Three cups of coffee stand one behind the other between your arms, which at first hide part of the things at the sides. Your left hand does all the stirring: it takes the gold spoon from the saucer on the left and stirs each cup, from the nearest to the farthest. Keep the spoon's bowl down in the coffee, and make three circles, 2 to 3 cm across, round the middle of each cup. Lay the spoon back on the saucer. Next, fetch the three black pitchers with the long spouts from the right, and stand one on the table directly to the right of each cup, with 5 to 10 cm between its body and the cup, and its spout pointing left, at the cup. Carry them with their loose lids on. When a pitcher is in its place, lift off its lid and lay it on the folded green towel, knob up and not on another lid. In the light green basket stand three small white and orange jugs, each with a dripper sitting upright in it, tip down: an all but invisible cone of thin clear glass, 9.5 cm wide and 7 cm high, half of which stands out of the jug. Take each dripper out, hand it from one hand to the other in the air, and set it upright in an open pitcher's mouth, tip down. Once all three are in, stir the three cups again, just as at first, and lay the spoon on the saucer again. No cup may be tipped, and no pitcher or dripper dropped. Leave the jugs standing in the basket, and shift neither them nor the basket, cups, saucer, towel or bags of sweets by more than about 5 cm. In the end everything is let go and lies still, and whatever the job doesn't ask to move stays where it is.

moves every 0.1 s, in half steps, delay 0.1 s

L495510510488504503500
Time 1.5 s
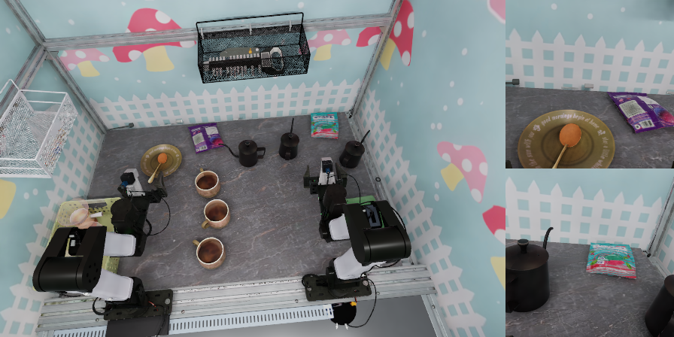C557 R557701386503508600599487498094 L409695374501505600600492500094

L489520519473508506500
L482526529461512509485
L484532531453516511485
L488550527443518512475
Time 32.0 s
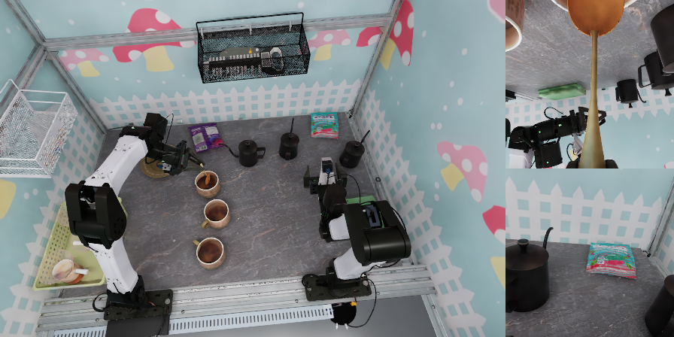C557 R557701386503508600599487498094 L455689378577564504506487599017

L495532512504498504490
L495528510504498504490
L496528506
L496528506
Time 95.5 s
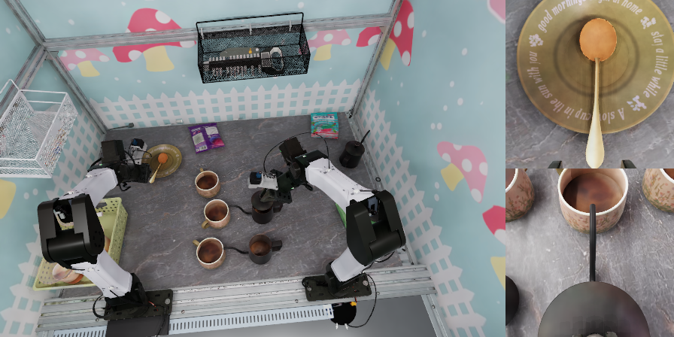C557 R505704354435576494494502600015 L397712388508583556598502483035

R500480502
R498480504
R498480506506500502490
R498482504506500502490
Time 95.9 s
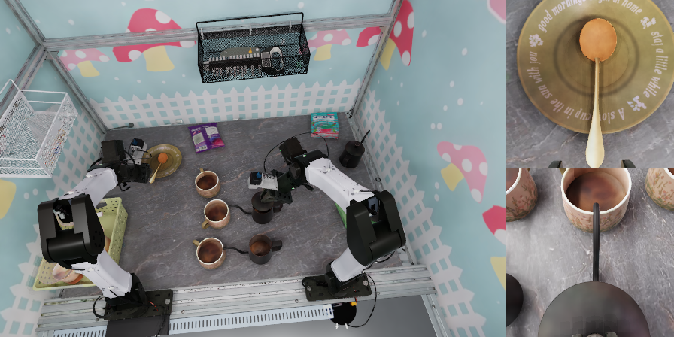C557 R506703354435576494494503600015 L397712388508583556598502483035

R500488504
R500496500
hold
hold
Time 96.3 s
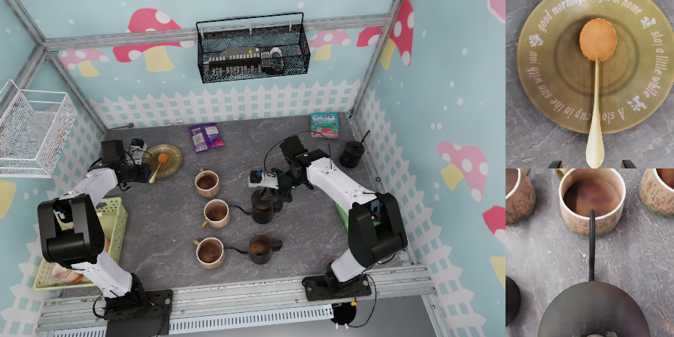C557 R505701354434575495494501600015 L397712388508583556598502483035

hold
R518494501500506498490
R536484503500514498490
R562490503500524500490
R580502502498532498490
R581520494494532498490
R581528494492534497490
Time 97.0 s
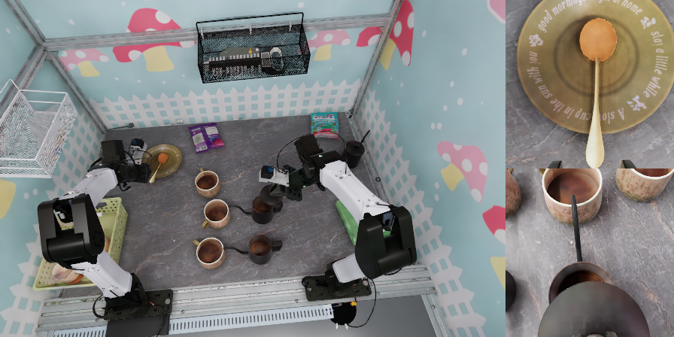C557 R515698356433574506507498600015 L397712388508583556598502483035

R583530494494534498490
R578528498496532498490
R578526500498532498490
R580528500496534498490
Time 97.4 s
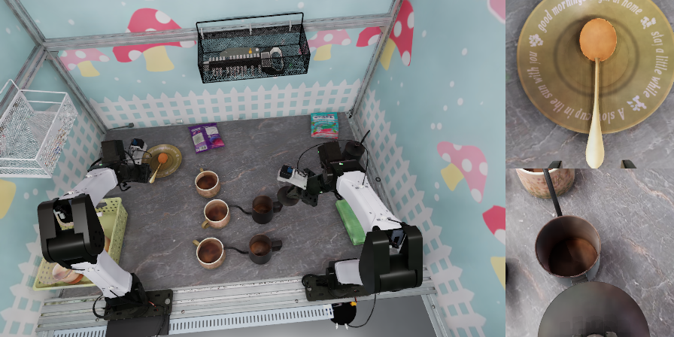C557 R529700356436575519528499596015 L397712388508583556598502483035

R576528498496532498490
R578528500496532498490
R580530498498532498490
R576530498498530498490
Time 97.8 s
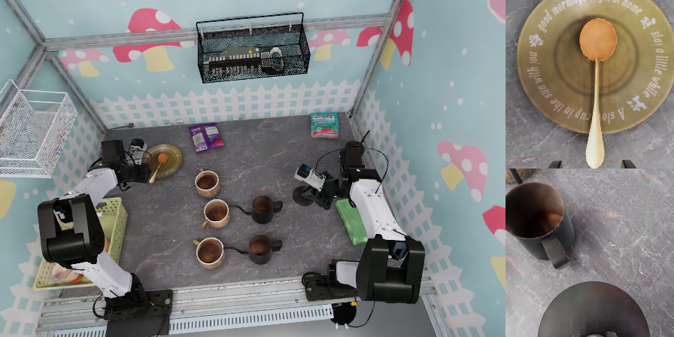C557 R541701356441575530545500589015 L397712388508583556598502483035

R578530498498530498490
R576530500498528498490
R572532497498526498490
R576534498500528500490
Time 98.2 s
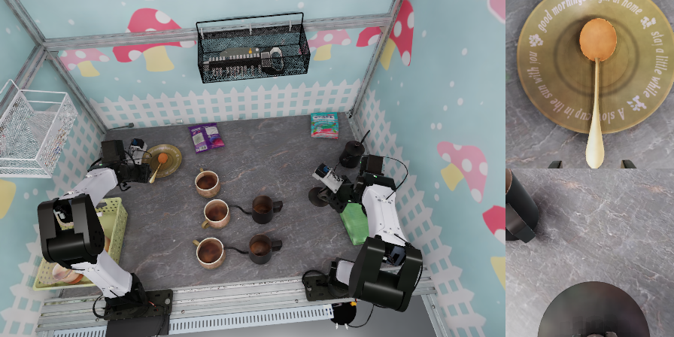C557 R554704357448575541562501578015 L397712388508583556598502483035

R578534498500528500490
R574534498500528500490
R574538500498528500490
R574542500498528500490
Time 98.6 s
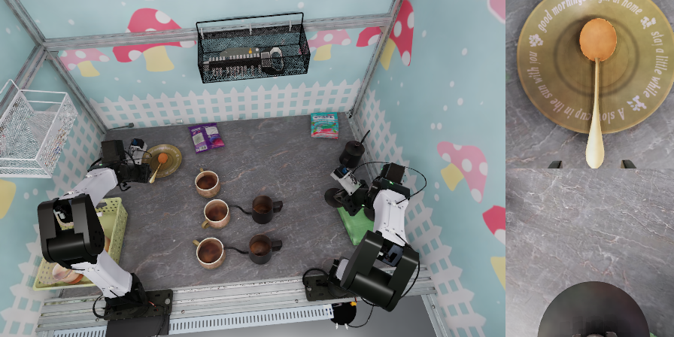C557 R569707357459575552578499563015 L397712388508583556598502483035

R570542499498526500490
R558550498498522500490
R544556499498516500490
R534560499498514502490
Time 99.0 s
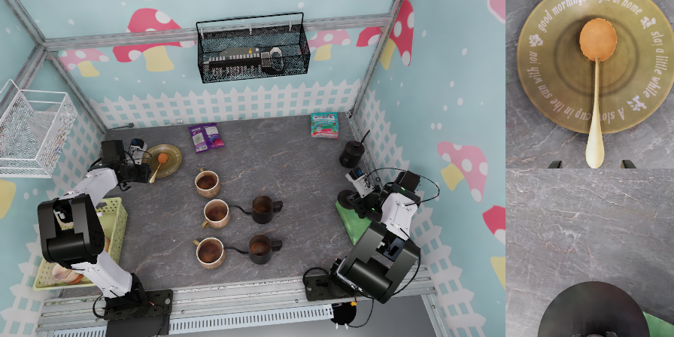C557 R580711357466575557586499552015 L397712388508583556598502483035

R522558500498508502490
R514552501
R506546502
R502540500
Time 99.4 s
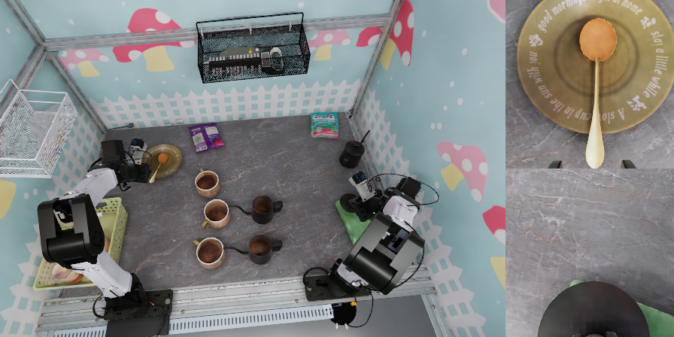C557 R582718357468575558587500549015 L397712388508583556598502483035

R500534498
R498534496
R496536494
R496538494
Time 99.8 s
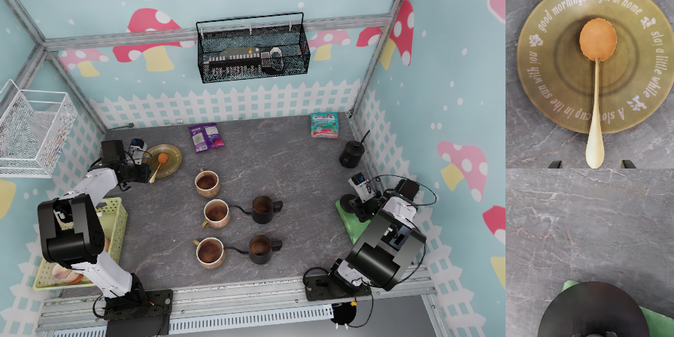C557 R583720358468575558587499549015 L397712388508583556598502483035

R496536494
R496530494
R496524494
R495522492
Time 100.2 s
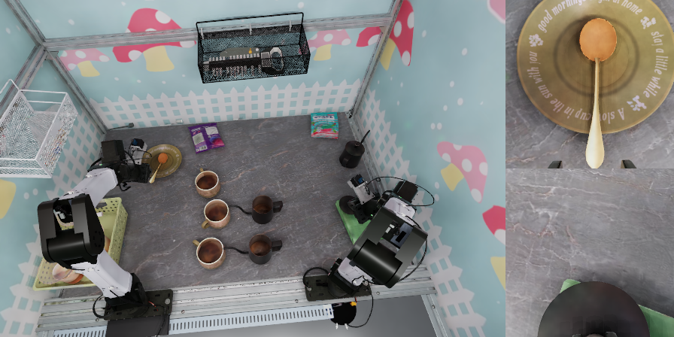C557 R583722358468575558587499549015 L397712388508583556598502483035

R495522492
R493522489496502504522
R493522489496502504522
R495518492496502502518
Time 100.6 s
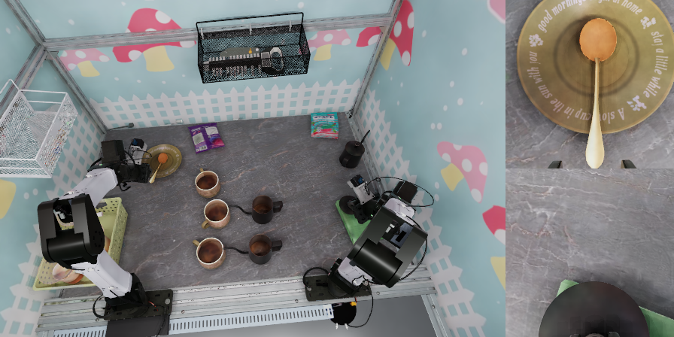C557 R583723357468575558587499549036 L397712388508583556598502483035

R498510496
R500506498
hold
R500504498
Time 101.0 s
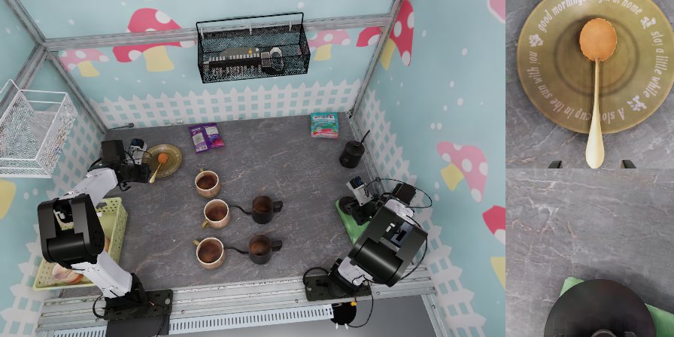C557 R582724357468575558588500548036 L397712388508583556598502483035

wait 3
R500482498
R500464498
R501438508498508500500
R506414523500514498500
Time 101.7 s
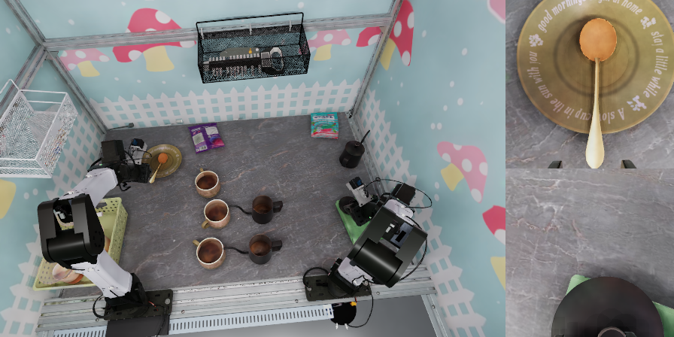C557 R582722356468575557588502547036 L397712388508583556598502483035

R507424541502530498500
R502448548500540500500
R504470554498550502500
R513476563498558502500
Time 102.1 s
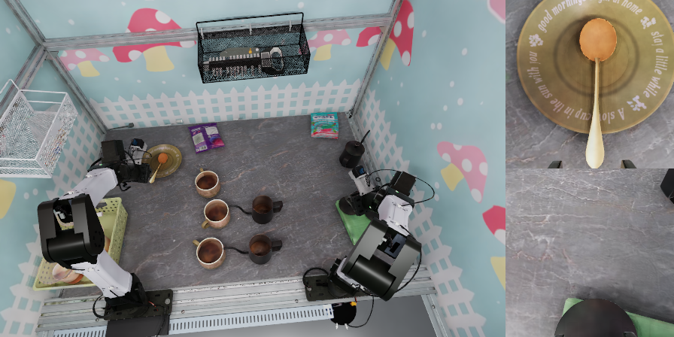C557 R580714362476576560594502535036 L397712388508583556598502483035

R521474568502562498500
R525470572504564496500
R530468575506566496500
R532466579508566497500
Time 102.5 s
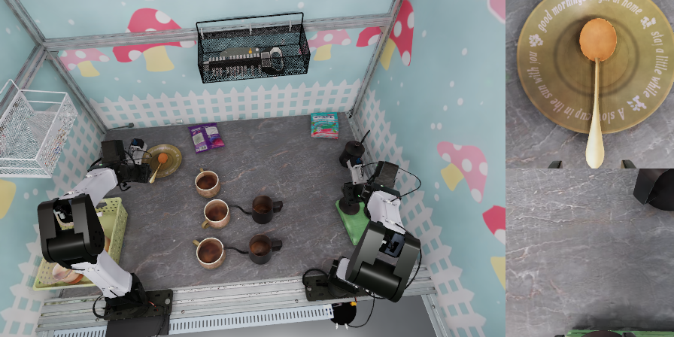C557 R579714370490579561599504511036 L397712388508583556598502483035

R534462581510566495500
R534458583513566493500
R532458581513566493500
R532460581513566493500
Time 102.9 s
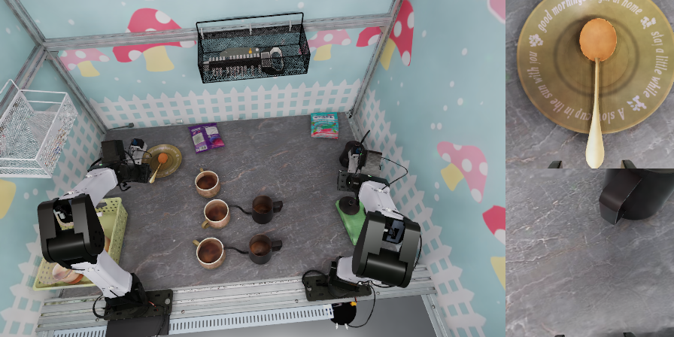C557 R579714379505580560599503487036 L397712388508583556598502483035

R530460578513566493500
R529460572513564493500
R526464552513550493500
R525468540511544493500
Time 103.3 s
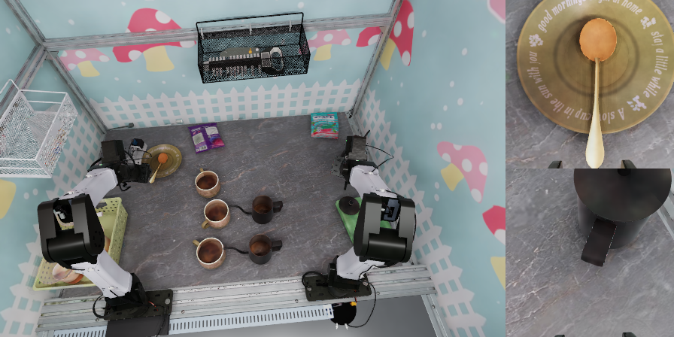C557 R580712390522579557592502461036 L397712388508583556598502483035

R524472532509540493500
R517472535509536493500
R514472533509530493500
R514472525509524493500
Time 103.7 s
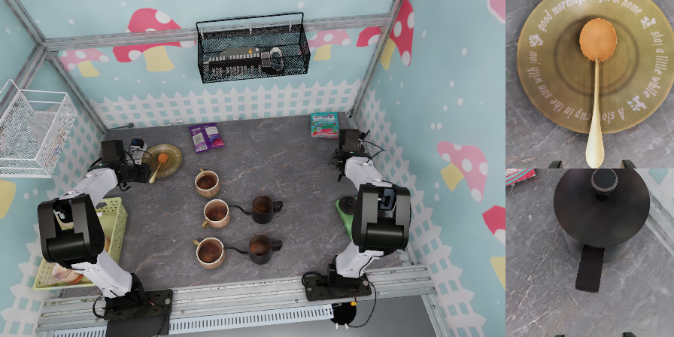C557 R581711394532579553585502447036 L397712388508583556598502483035

R514472525507522492500
R514472527507522492500
R512474531507522492500
R510476525507520492500
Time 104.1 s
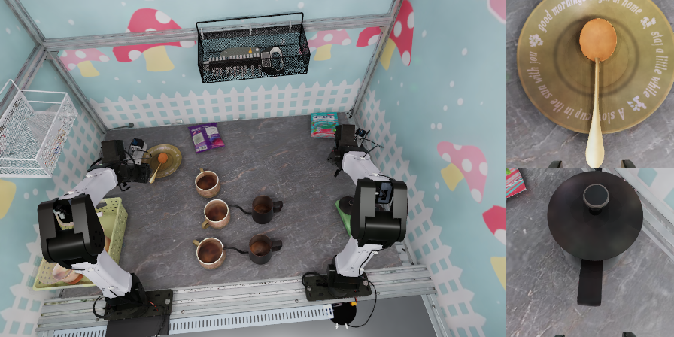C557 R582711398537578550579502438036 L397712388508583556598502483035

R511476517507514492500
R511476513507510492500
R511474513507508492500
R509474515507506490500
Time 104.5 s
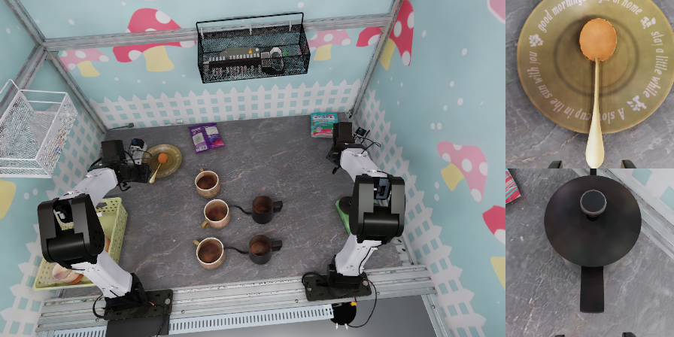C557 R582711398539579548576502435036 L397712388508583556598502483035

R509474515507504490500
R507478513505504492500
R505486508504502496500
R504494504
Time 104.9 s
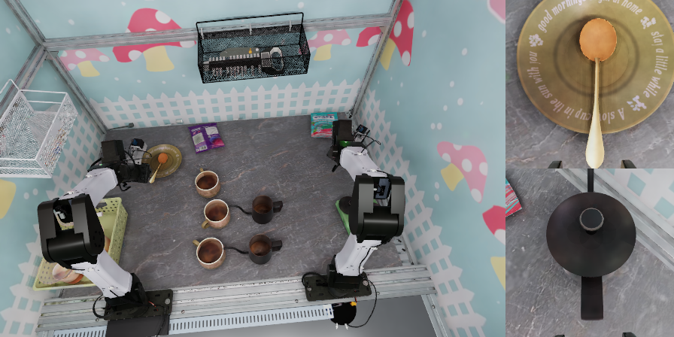C557 R583708400543576549575501433036 L397712388508583556598502483035

hold
hold
hold
R505512508
R511522515
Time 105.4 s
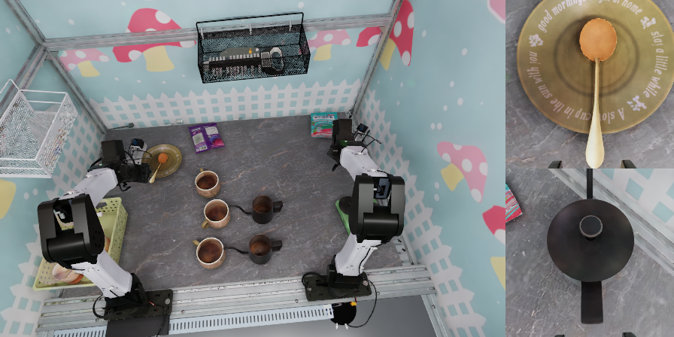C557 R583708400543575550574501433036 L397712388508583556598502483035

R518542521
R522556526
R518556521
R513554515
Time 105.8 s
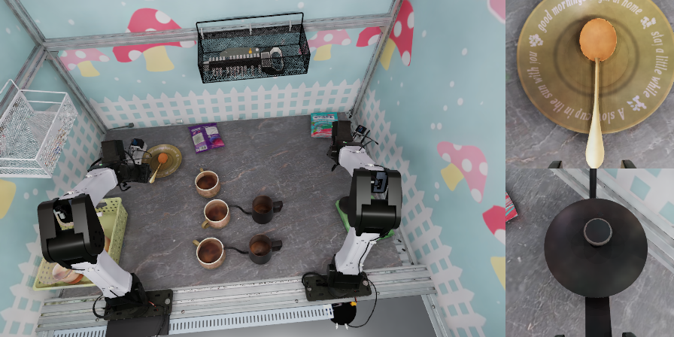C557 R585714403544575549574501433036 L397712388508583556598502483035

R506544506
R502538502
R500528500500496502492
R500520498498496502492
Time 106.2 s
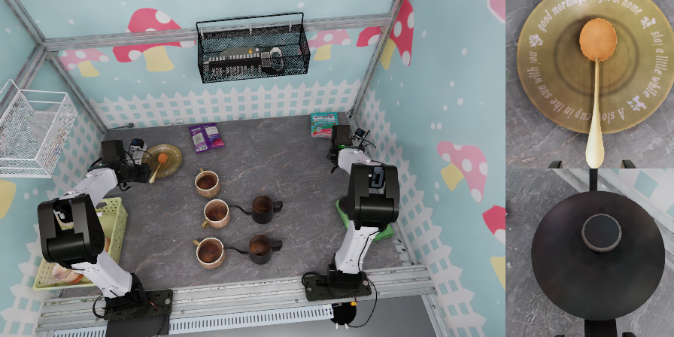C557 R586719405544575550574501433033 L397712388508583556598502483035

R500516496498496502495
R500516494
R499516492
R499518490496498502500
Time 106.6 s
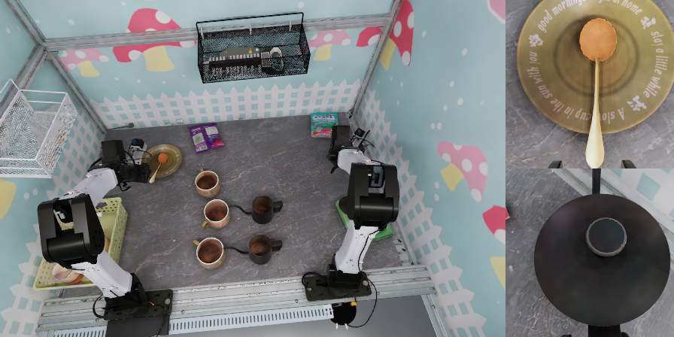C557 R586719406544574551574502433028 L397712388508583556598502483035

R499516492496498504492
R500510496496498502492
R500504498
hold
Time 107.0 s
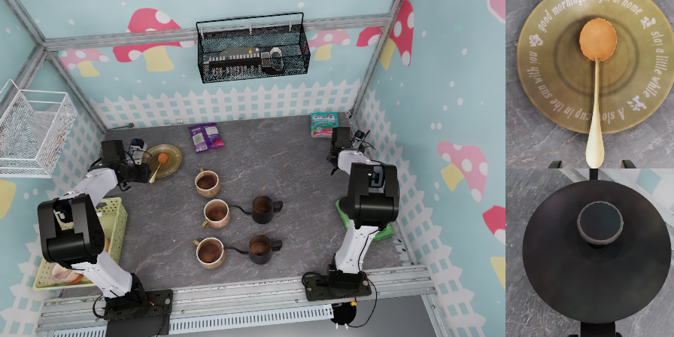C557 R586721405543575550575501433021 L397712388508583556598502483035

hold
hold
R500500500500500500480
R500500500500500500480
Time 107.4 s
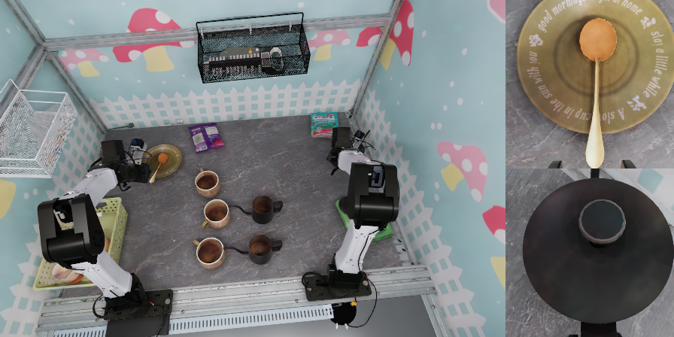C557 R586721405543575550575501434017 L397712388508583556598502483035

R500500498500500500484
R500500498500500500484
R500500500500500500484
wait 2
R500482498
R500462498
R500442498
R500422498
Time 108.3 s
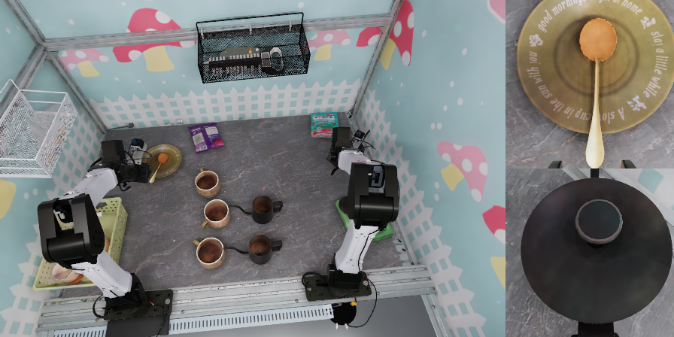C557 R586721404543577548575500434017 L397712388508583556598502483035

R500416500
R503410508508502499490
R505416518514502497490
R506420525518502495490
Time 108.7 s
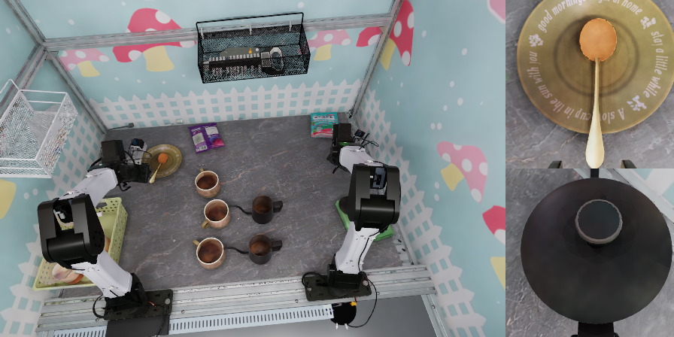C557 R585719401541581543575496434017 L397712388508583556598502483035

R506428525520502496490
R508430527522502496490
R508428529524502496490
R508428531524502496490
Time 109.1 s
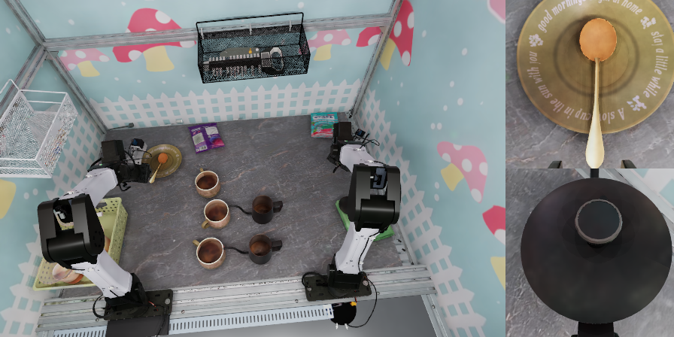C557 R585718400541581542575496435017 L397712388508583556598502483035

R508434529522502496490
R506452525518502495490
R507478515510502497490
R506498504
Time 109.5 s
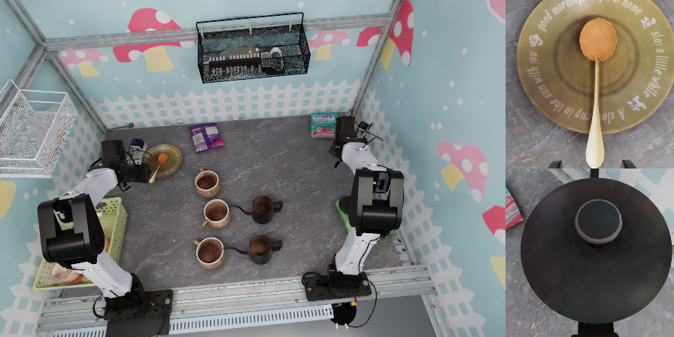C557 R585709404541576550575502434017 L397712388508583556598502483035

R504504500
R504506500
R504506500
R502506500
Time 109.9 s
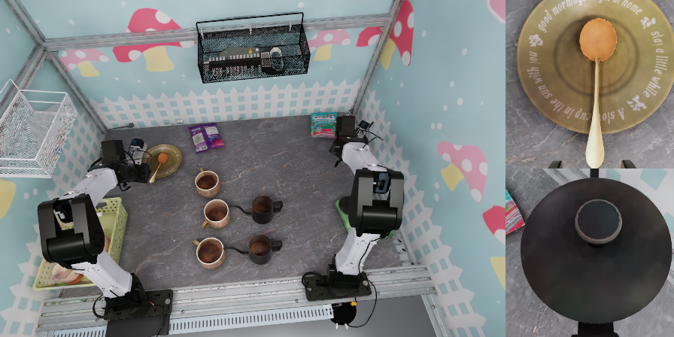C557 R586709404542576550575502434017 L397712388508583556598502483035

R502506500
R500506500
R500506500
R500506500
R500506500
R488494497498490500490
R476480496498480500490
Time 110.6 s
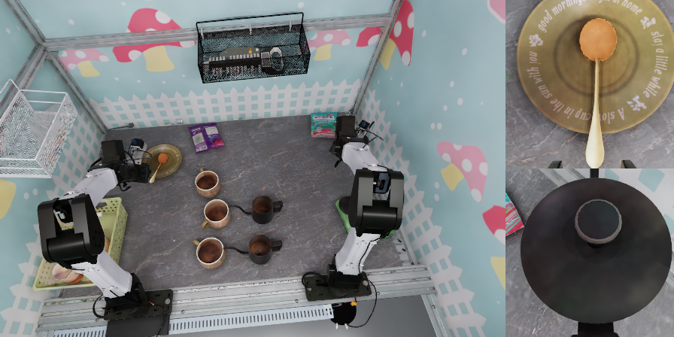C557 R586708404543575550575501434017 L397712388508583556598502483035

R456478493498464500490
R441476490498452502490
R427478484500442502490
R417484484500436504490
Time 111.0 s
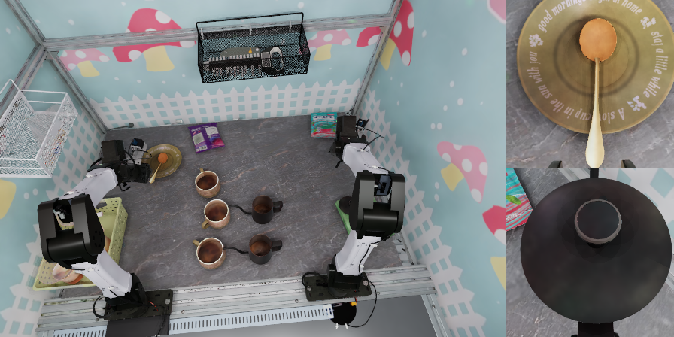C557 R583706403536575555584499446017 L397712388508583556598502483035

R409492485500434504490
R409496487500432504490
R407494487502432504490
R407492487502430506490
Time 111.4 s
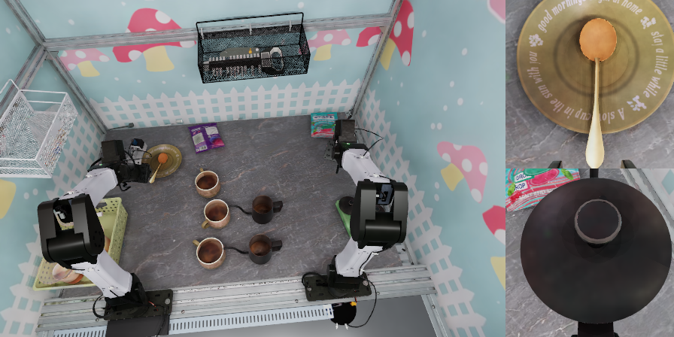C557 R574706401522577560595498467017 L397712388508583556598502483035

R407490485504430506490
R405488485504430506490
R403490481504430506490
R401490481502428506490
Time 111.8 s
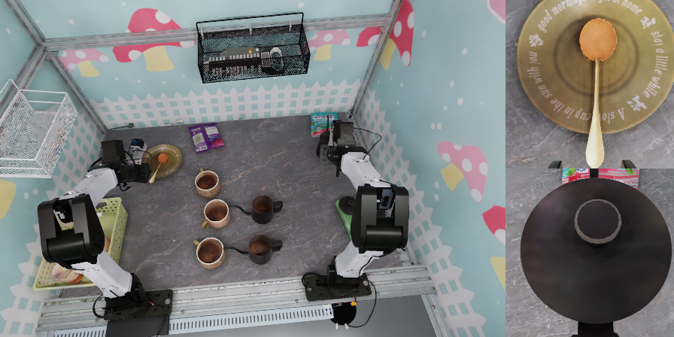C557 R564705400503577564600497498017 L397712388508583556598502483035

R399494476502428506490
R400494472499428508490
R398494468499428508490
R398494466499428510490
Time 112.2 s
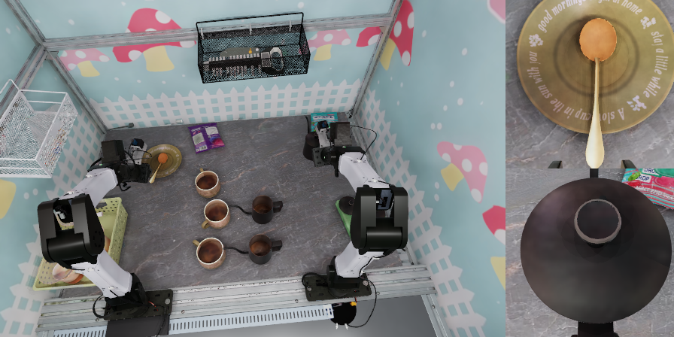C557 R556705399488577562597496523017 L397712388508583556598502483035

R398492468499428510490
R398490470499426512490
R398490472499426512490
R398496470497426512490
